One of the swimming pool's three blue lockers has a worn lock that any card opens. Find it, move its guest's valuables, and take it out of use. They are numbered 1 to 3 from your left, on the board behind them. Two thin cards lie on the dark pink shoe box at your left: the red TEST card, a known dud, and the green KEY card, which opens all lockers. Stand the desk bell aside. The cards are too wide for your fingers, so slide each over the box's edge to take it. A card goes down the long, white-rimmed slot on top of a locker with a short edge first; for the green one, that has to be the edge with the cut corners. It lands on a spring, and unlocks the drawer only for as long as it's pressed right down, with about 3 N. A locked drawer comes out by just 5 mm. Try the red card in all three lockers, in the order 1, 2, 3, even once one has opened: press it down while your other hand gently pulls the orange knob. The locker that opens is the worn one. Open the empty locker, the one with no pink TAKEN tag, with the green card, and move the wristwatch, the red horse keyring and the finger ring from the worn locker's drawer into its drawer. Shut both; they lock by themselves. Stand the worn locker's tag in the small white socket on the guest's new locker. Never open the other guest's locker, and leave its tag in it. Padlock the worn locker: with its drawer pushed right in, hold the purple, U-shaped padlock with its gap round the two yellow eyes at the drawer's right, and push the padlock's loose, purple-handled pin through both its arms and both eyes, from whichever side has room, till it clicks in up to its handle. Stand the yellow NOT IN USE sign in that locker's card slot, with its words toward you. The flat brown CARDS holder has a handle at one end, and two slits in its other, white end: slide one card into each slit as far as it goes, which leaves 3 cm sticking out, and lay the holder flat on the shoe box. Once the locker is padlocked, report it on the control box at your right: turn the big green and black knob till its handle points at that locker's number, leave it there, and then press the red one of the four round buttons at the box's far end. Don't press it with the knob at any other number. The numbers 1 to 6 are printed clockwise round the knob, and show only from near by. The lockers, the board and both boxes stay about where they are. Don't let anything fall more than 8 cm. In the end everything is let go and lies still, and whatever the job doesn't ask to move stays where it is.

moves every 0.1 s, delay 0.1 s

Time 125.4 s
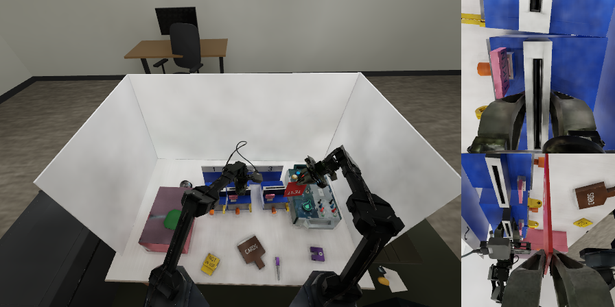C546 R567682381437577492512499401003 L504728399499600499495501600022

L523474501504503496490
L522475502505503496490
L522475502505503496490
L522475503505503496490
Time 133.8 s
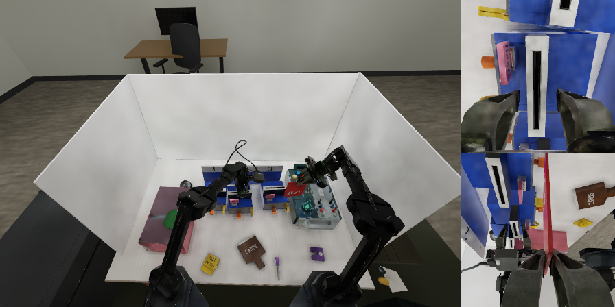C546 R567682381437577492512499401003 L505722395501600501493499600045

L502508499
L502506499
L502503499
L502502499
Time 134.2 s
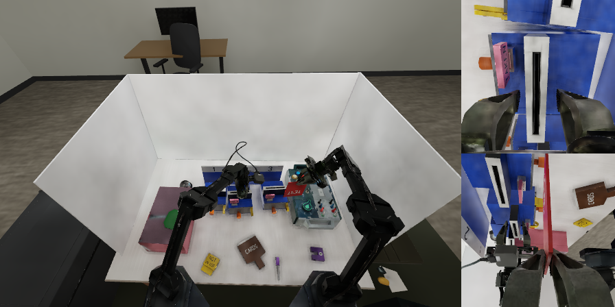C546 R567682381437577492512499401003 L505724395501600501493499600045

L502501499
L502502499500501500460
L502501499500501500460
L502500499500501500469
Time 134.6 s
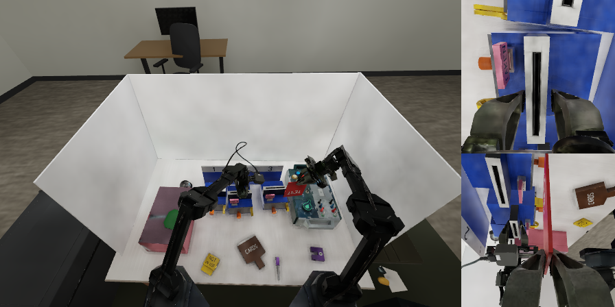C546 R567682381437577492512499401003 L505725394501600501493499600022

L501500501500500500479
L501500501500500500479
L501499501500500500479
hold
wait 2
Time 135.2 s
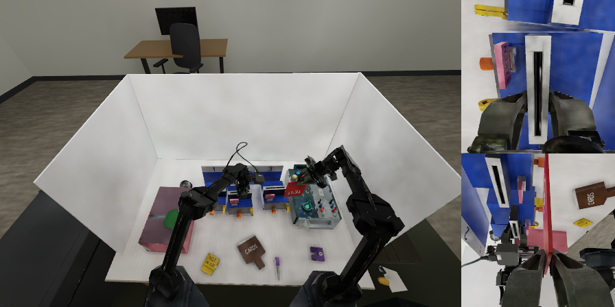C546 R567682381437577492512499401003 L505725394501600501494499600022

hold
L503500503
L506499505501501500490
L508499506
L511498508
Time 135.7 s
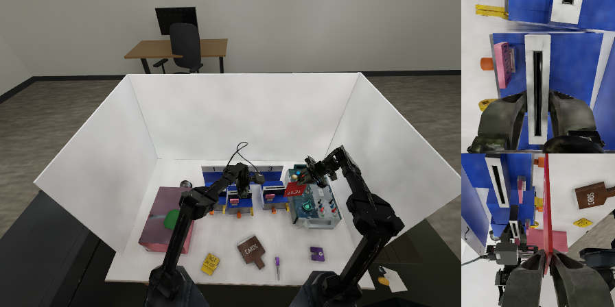C546 R567682381437577492512499401003 L506725395500600499493501600022

L512498510502502499490
L513498510502503499490
L514497510502504498490
L515498508502504498490
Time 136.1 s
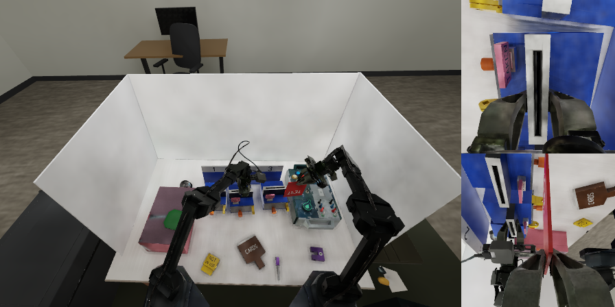C546 R567682381437577492512499401003 L508725397499600499493501600022

L515497508502504498490
L516496508502505498490
L516496508502505498490
L517496507502505498490
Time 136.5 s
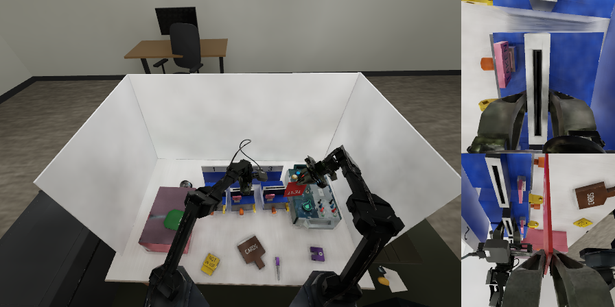C546 R567682381437577492512499401003 L510725400499600499494501600022

L516496505503504498490
L514496503503504498490
L512496501502504498490
L510496500502504498490
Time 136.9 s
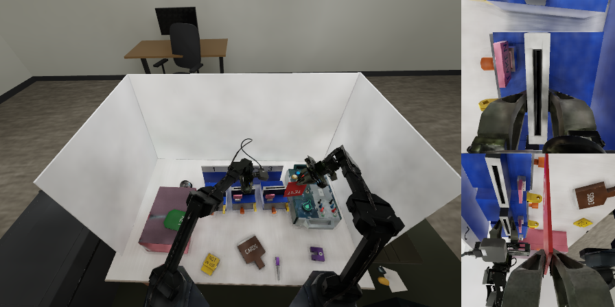C546 R567682381437577492512499401003 L511725401499600499495501600022

L507496499502504498490
L507497499502504498490
L505497498502504498490
L503497498502504498490
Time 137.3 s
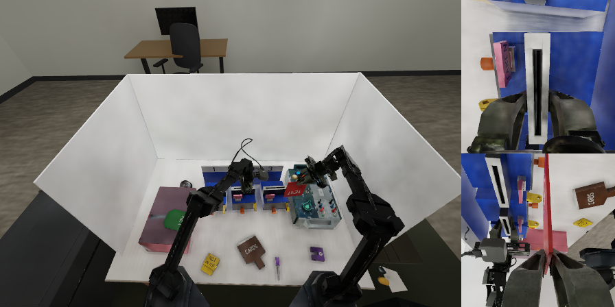C546 R567682381437577492512499401003 L511725401500600499495501600022

L502498497502504499490
L502498498501503499490
L502498497501503499490
L502497498501503499490
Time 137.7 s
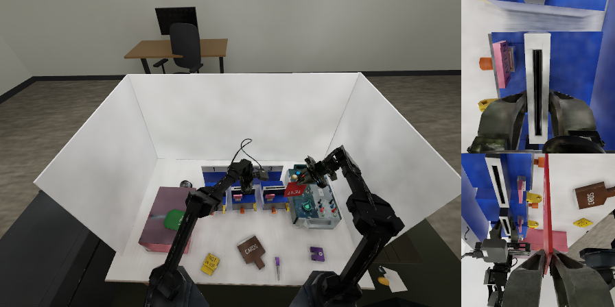C546 R567682381437577492512499401003 L511725401500600501495499600022

L502498497500503500490
L503497497500504500490
L502497497500503500490
L502497498500503500490
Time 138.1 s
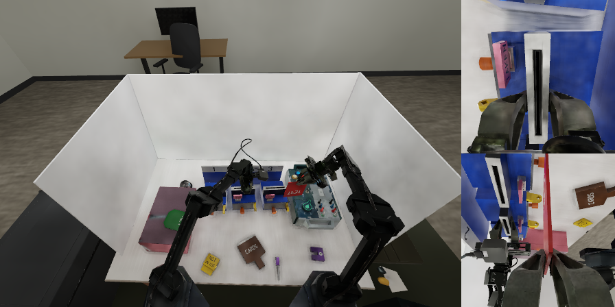C546 R567682381437577492512499401003 L511725401501600501495499600022

L502497498
L502498497
L502498498
L502498498
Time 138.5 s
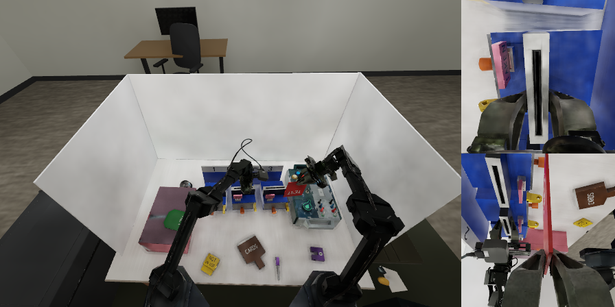C546 R567682381437577492512499401003 L511725401501600501497499600022

L502499498
L502498499
L502499499
L501498499
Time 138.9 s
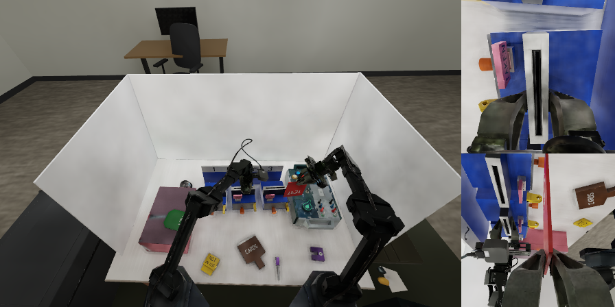C546 R567682381437577492512499401003 L511725401501600501498499600022

L502499499
L502499499
L502499499
L502499499
L502499499
hold
L501499499500500499521
L501499499500500499521
L501498500501499499516
L494499506501496499500
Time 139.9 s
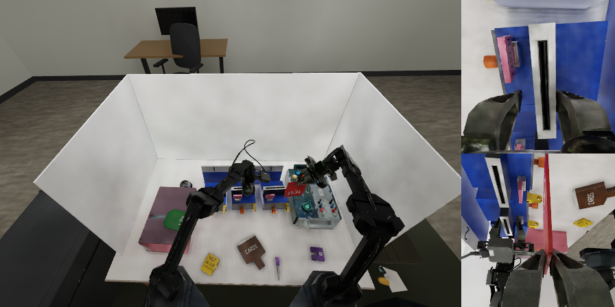C546 R567682381437577492512499401003 L513724398501600500502500600042

L493500507501496500500
L493500507501496500500
L494500506
L494500506
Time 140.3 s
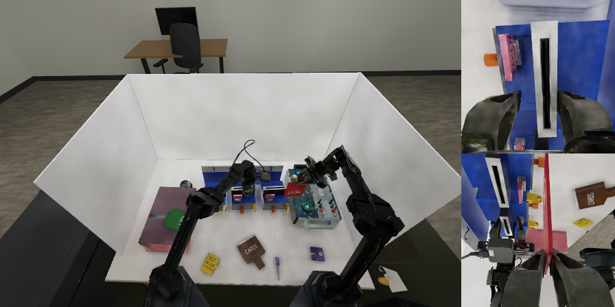C546 R567682381437577492512499401003 L513724399501600501500499600042

L494500504
L497489502
L500479499
L501471500
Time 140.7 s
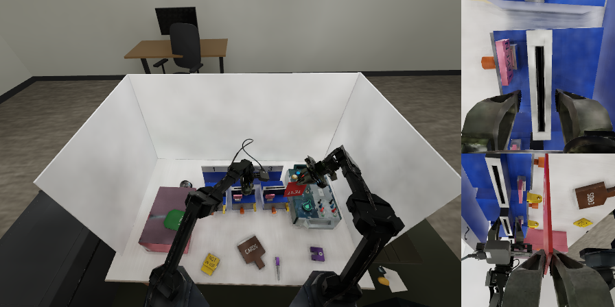C546 R567682381437577492512499401003 L511723400500600501498499600042

L501468502
L502468490505513502500
L501469478509525505500
L501481466510533507500
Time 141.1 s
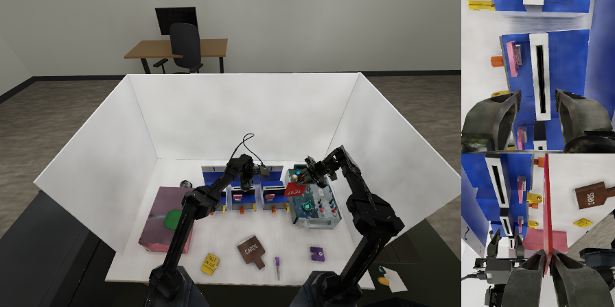C546 R567682381437577492512499401003 L509711398499600506510494599042

L502495457508536509500
R478499506 L499506455506536511500
R455497511500499499498 L496509456505536512500
R438496515501499500498 L496509457505536511500
